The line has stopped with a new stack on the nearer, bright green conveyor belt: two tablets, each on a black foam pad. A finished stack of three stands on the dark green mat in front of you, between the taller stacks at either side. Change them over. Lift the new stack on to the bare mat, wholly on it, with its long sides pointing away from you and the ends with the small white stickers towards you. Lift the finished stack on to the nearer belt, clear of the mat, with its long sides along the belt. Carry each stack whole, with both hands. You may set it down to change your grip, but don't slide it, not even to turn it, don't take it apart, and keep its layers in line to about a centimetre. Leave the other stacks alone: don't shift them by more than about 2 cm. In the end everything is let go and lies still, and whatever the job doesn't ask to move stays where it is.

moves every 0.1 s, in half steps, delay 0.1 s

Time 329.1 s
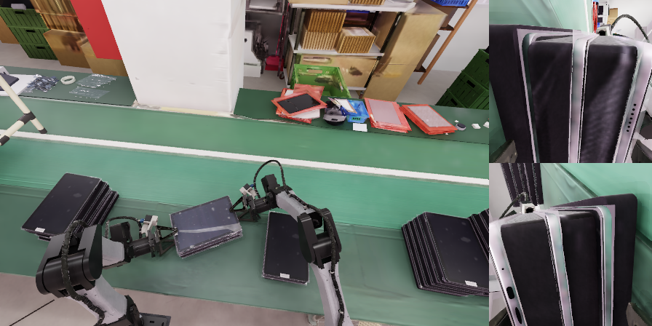C549 R499709360408535483533594513090 L443708337587520546521402503092

R498474502
R498478504506500503500
R499482506506500503500
R498490504
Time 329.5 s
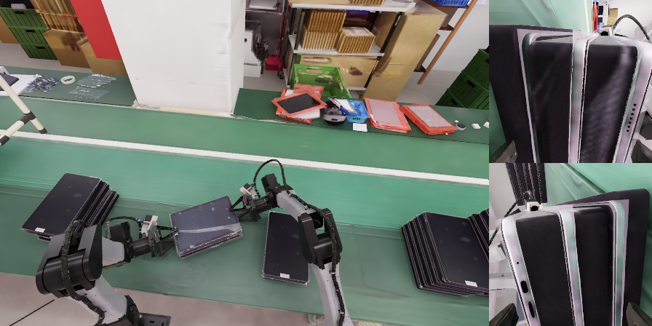C549 R498705360407533483531594513090 L443708337587520546521402503092

R498500504
R498504504
R498504504
R498504502
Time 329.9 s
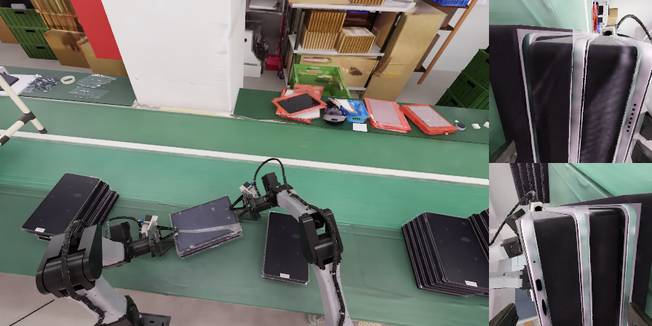C549 R498705360407533483530594514090 L443708337587520546521402503092

R500504502
R500506502
R500506500
R500506500
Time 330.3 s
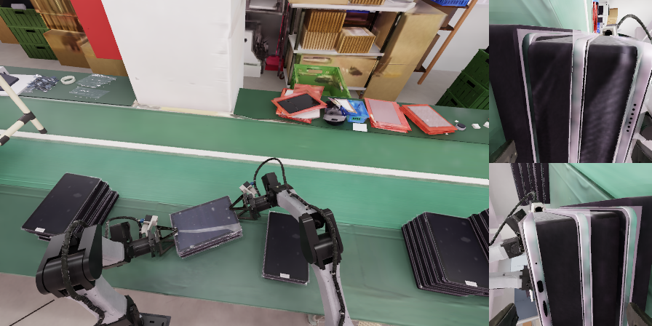C549 R498705360407533484530594515090 L443708337587520546521402503092

R500506500
R502506500
R506512497495500495500
R512520497495502491500
R509530495493502491500
R509542493491502489500
R507546495491502489500
